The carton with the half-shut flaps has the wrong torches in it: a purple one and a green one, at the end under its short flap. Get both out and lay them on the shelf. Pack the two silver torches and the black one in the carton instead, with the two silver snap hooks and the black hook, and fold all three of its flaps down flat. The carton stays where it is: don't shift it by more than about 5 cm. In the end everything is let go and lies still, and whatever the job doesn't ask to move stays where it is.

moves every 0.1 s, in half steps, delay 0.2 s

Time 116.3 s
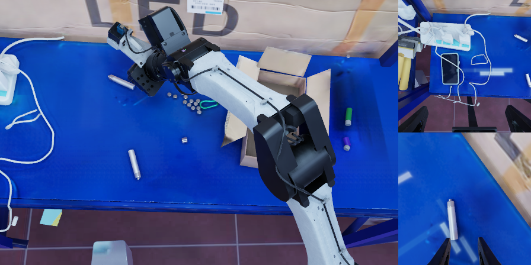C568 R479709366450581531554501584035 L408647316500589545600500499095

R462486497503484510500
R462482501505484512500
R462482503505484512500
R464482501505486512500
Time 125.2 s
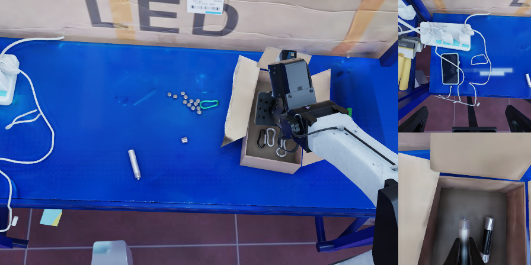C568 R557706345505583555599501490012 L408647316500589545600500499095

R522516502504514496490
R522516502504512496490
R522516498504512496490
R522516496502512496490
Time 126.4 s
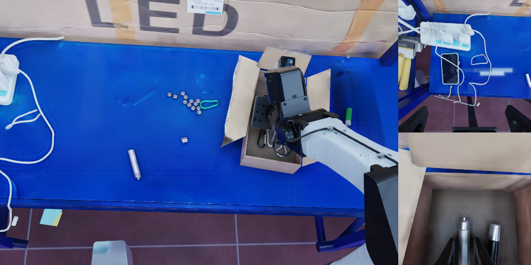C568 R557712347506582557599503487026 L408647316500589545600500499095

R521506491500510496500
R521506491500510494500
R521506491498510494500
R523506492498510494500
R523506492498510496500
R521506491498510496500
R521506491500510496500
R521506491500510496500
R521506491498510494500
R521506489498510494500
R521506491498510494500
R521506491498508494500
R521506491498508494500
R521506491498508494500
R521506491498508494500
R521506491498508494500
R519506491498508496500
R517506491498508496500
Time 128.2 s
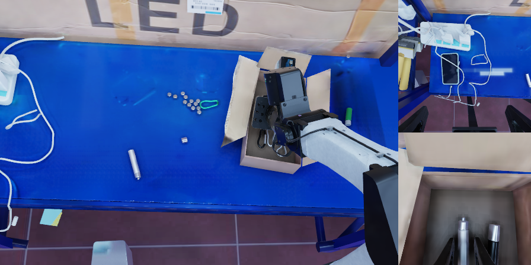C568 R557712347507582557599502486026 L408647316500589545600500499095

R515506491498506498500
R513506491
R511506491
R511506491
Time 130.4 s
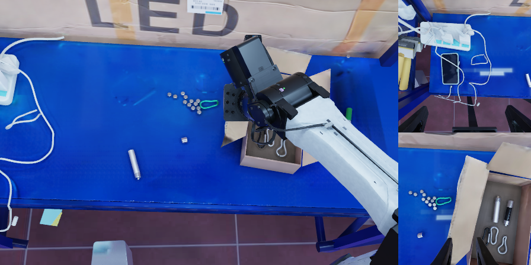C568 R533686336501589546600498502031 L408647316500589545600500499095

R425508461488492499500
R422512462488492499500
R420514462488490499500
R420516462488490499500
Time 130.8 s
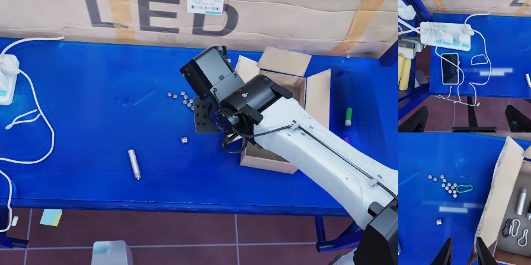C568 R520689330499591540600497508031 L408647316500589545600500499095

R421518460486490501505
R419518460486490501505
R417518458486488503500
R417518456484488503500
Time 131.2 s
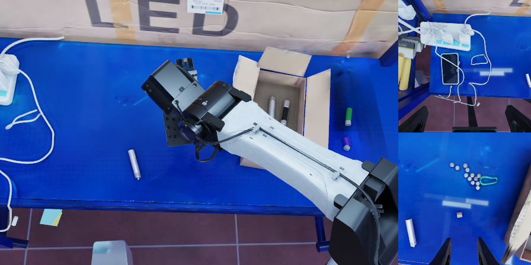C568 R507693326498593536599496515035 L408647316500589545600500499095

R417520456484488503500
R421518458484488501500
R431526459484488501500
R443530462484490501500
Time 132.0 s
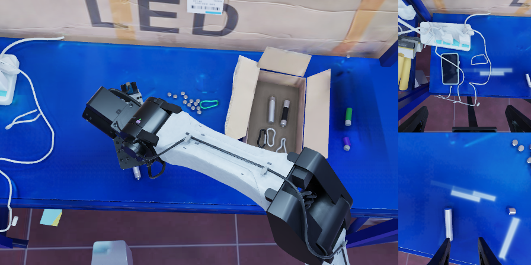C568 R488703317495597526596498526035 L408647316500589545600500499095

R473516484494496504500
R475514486496496504500
R479516486494496504500
R479514486496498504500
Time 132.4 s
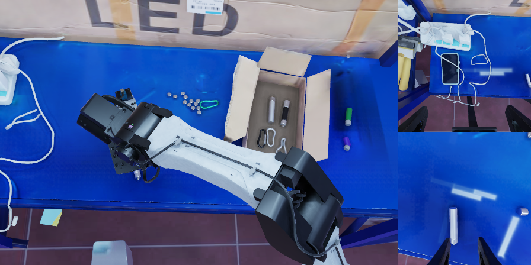C568 R486707316496597524596497527035 L408647316500589545600500499095

R479514486496498504500
R481514487496498504500
R485512487494496502500
R489508487494498502500
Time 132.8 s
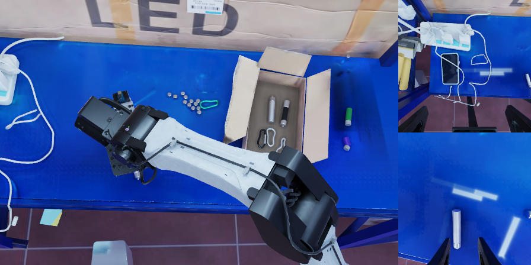C568 R484708316495597524596498527035 L408647316500589545600500499095

R491506485494498502500
R491502487496498502500
R491502487
R491502487
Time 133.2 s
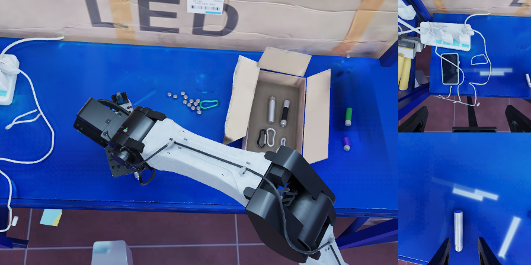C568 R484709316494597524596499527035 L408647316500589545600500499095

R491502487496498502500
R493502487494498502500
R493502485496498502500
R493502485494498502500
R493502485
R493502485494498502500
R493502485
R495502488
R495502488
R493502487
R495502488
R495502488
R493502487
R493502487
R495502488
R495502488
R493502487
R495502488
R495502488
R493508483
R491512481
R493516479
R492518477
R492520477
R492520477
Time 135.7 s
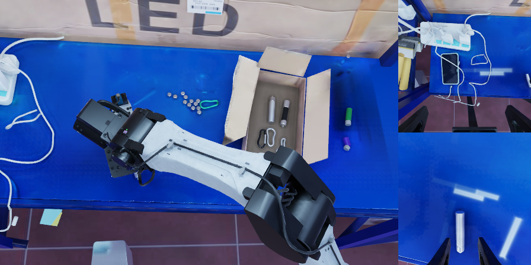C568 R483710315494597524596499527035 L408647316500589545600500499095

R493524479
R493526481
R493522483
R493524483
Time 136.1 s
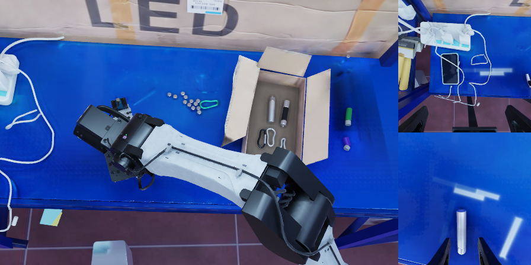C568 R483713314494597524596499527035 L408647316500589545600500499095

R493524483
R493524483
R493526485
R495526486
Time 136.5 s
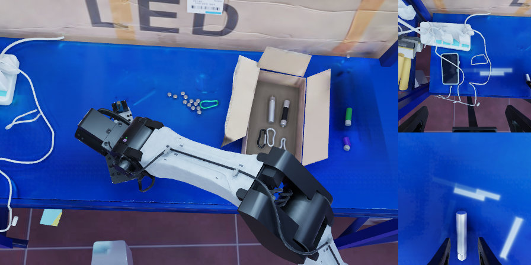C568 R483715314494597524596499527035 L408647316500589545600500499095

R495524486
R495526484
R495526486
R500500500500500500500
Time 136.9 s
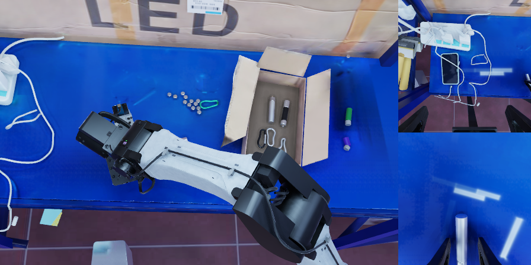C568 R483717314494597524596499527035 L408647316500589545600500499095

hold
hold
R500502496
R498502494500498500472
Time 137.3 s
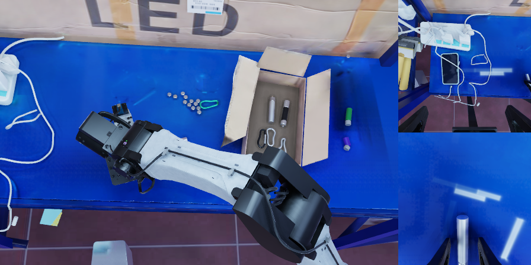C568 R483717314493597524596500527035 L408647316500589545600500499095

R500502496500500500472
R500500496500500498485
R502500494498500498495
R502500494
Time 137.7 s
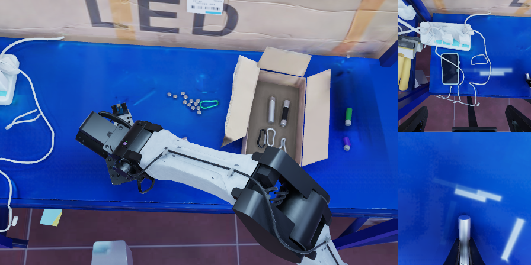C568 R482717314493597525596500527012 L408647316500589545600500499095

R504500496
R502500496
R502500494
R502500494
R502500494
R502500494
R502500494
R502500496
R504500496
R504500496
R504500496
R504500496
R504500496
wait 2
R502484500
R504470500
R514432507500504502490
R519396513502506506490
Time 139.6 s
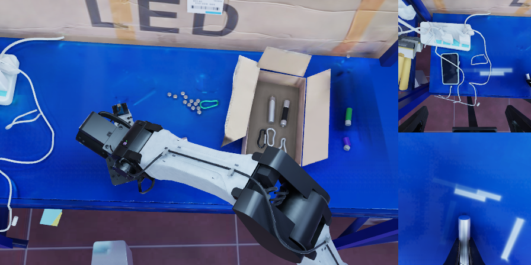C568 R484717314495597523596499527012 L408647316500589545600500499095

R536374525503510510490
R554364534505514514490
R570388537505516514490
R574416533503514512490
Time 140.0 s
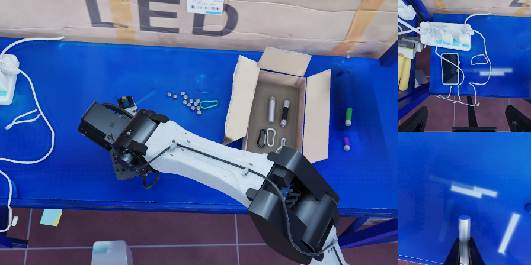C568 R489705316496597524597499523012 L408647316500589545600500499095

R574442527501512510490
R575458523499510510490
R574460525499508510490
R572456527501506512490
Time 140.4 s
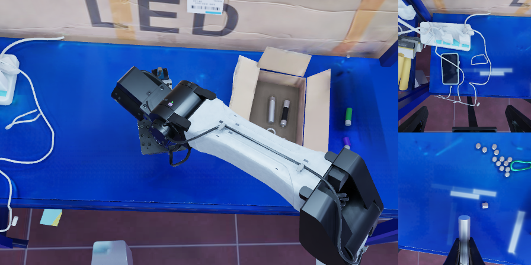C568 R502695322496597525599501511012 L408647316500589545600500499095

R547460519503502510490
R545462519503500510490
R551462520503502510490
R564460525503504512490
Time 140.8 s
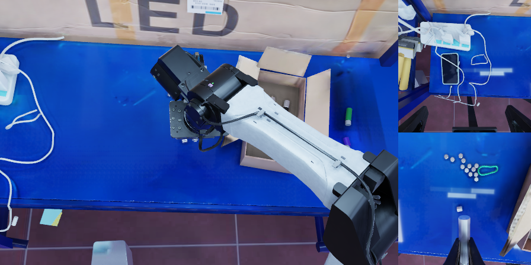C568 R513691326495597525600504504012 L408647316500589545600500499095

R551464520503502510490
R551464520505502510490
R553470520503502510490
R566470525503504512490
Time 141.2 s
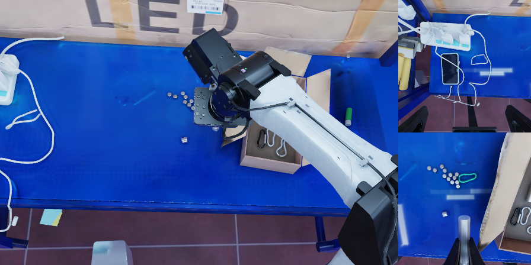C568 R524688330495597525600506497012 L408647316500589545600500499095

R551472522505502510490
R551476520505500510490
R551482522505500510490
R564486527505502512490
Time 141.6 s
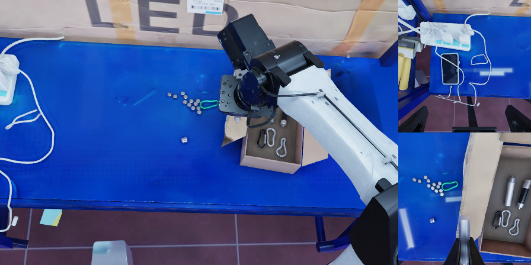C568 R534686334495597525599508491012 L408647316500589545600500499095

R574494535507508513490
R570502537509506513490
R540498531513500511490
R522512532513498511490
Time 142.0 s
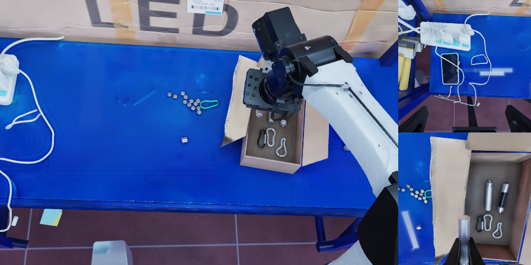C568 R548689337495597523598509482012 L408647316500589545600500499095

R514524533515498511490
R506542532515498511490
R502554532513500511490
R492554533513500509490
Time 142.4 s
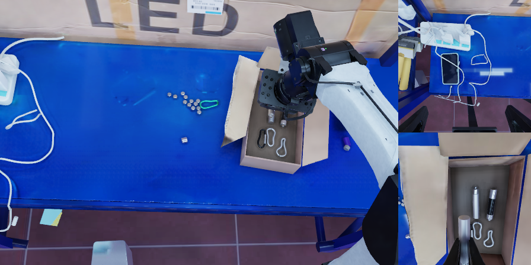C568 R553695339494597523597511479012 L408647316500589545600500499095

R483552535513498509490
R484542533513498509490
R484534531513500509490
R484526529513500509490
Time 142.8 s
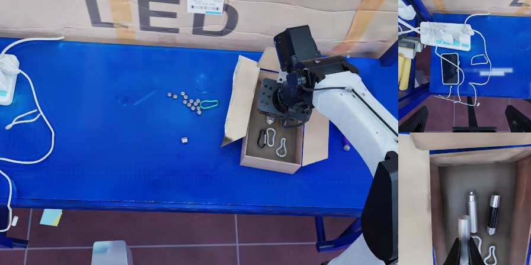C568 R554704339493597523597512478012 L408647316500589545600500499095

R486522527513500509490
R486518523511500509490
R486514521509500509490
R487514519510498507490
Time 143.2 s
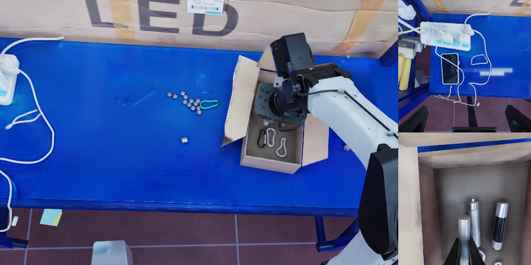C568 R553709341493596526597513478012 L408647316500589545600500499095

R489512517508498507490
R489514515508498507490
R489516515508498507490
R489512513508498507490
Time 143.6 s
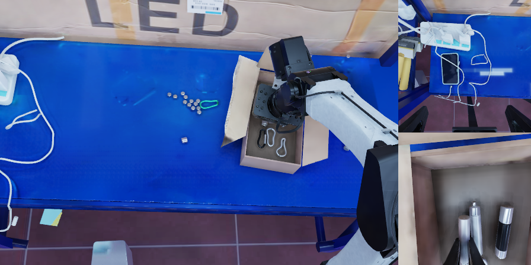C568 R553711341492596526597514478012 L408647316500589545600500499095

R489508513506498506514
R489502513508498507511
R491500515508498507509
R495502512506500504500
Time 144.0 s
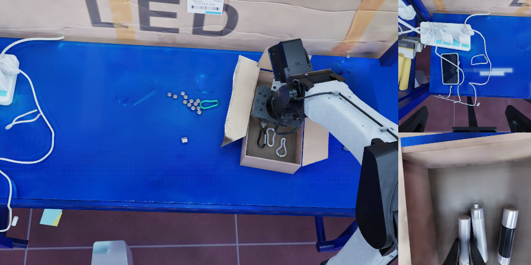C568 R552712342490596527596516478022 L408647316500589545600500499095

R495502512506498502500
R495502512506500502500
R495502512506500504500
R495502512506498504500
R495502512506498502500
R495502512506498502500
R495502512506498502500
R495502512506498502500
R495502512506498502500
R495502512506498502500
R495502508
R498502504
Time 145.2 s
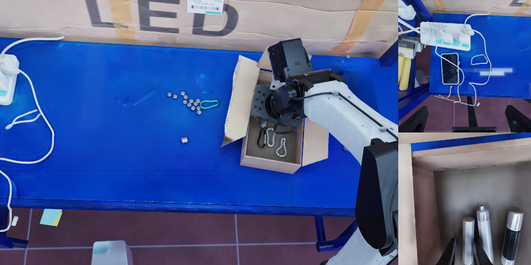C568 R552712343490595528596516478022 L408647316500589545600500499095

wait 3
R500488500500496502500
R504474498502490500500
R510448497502482498500
R516422495504476496500
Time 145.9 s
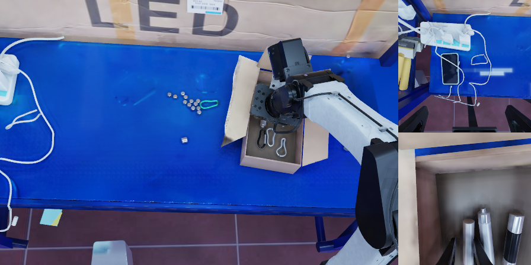C568 R552712343490595529596517479022 L408647316500589545600500499095

R516410499504474496500
R512406505508474497500
R508422503508468497506
R506438496504460494506
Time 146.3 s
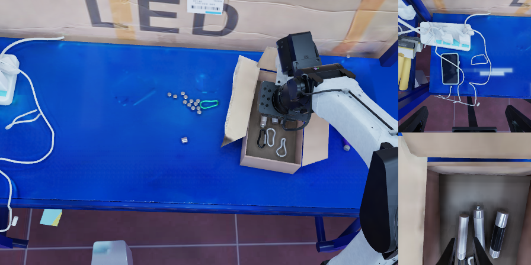C568 R554705344489595529598514489022 L408647316500589545600500499095

R508444497505452492510
R506438504509448493507
R505438508511444493511
R505440508511442493508
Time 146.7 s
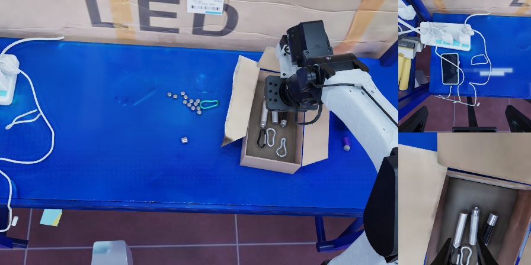C568 R556700345488595528599511508034 L408647316500589545600500499095

R507442509509442491511
R505446508509440491507
R505454510507440490511
R503464510505440490508
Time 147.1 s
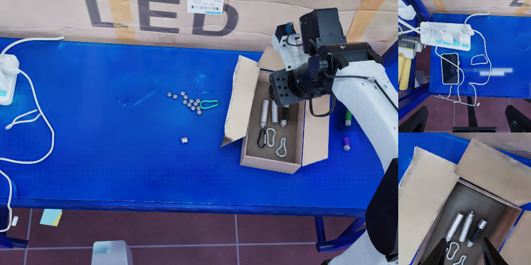C568 R558693349485594530594504533048 L408647316500589545600500499095

R503472510503440490510
R503474510503440492506
R503472516503440492508
R505472520505440492505
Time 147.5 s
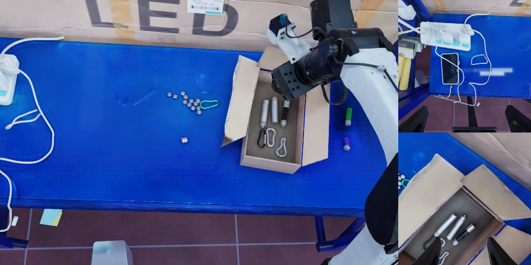C568 R560689353483594529582498557061 L408647316500589545600500499095

R502476522505440492507
R502482522503440492505
R502484522503440492508
R502486524503440492505
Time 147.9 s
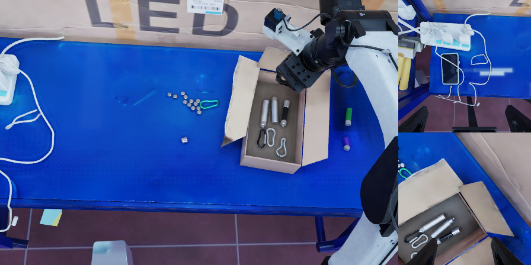C568 R562687360481594527564491576069 L408647316500589545600500499095

R501488520503442492507
R499490518502442494505
R497496508500454496500
R498502502498464498500
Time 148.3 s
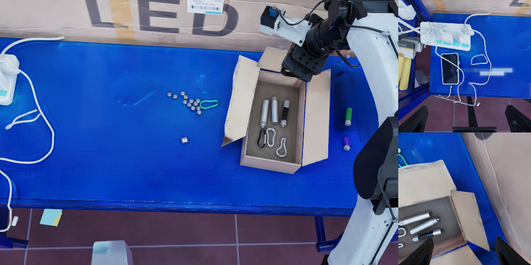C568 R563687367480595525541485590078 L408647316500589545600500499095

R497518492496476502500
R495528490496484504500
R493524489496490506500
R493528489498494506500
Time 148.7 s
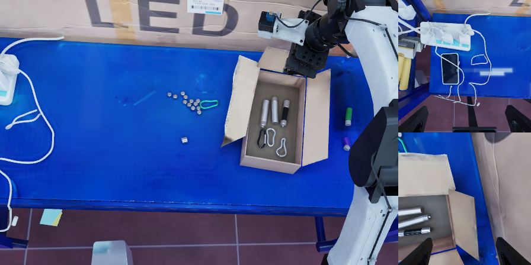C568 R563690368479595523528483595079 L408647316500589545600500499095

R494522496500496506500
R494520496500496506500
R494510498502498506500
R494506498502498506500
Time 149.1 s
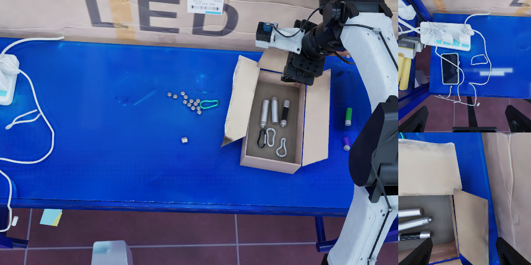C568 R563696367479596521527485595079 L408647316500589545600500499095

R494508496500498506500
R494504496500498506500
R494506496500498506500
R494504494500498506500
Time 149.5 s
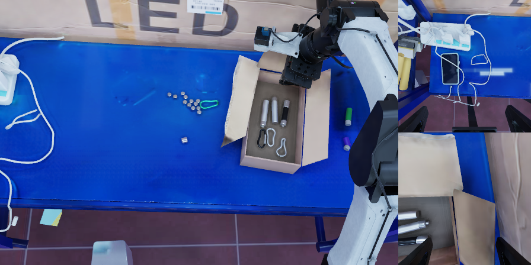C568 R563698368479595522527484595079 L408647316500589545600500499095

R494500494498498506500
R494494494500498506500
R494492494500498506500
R494492494498498506500
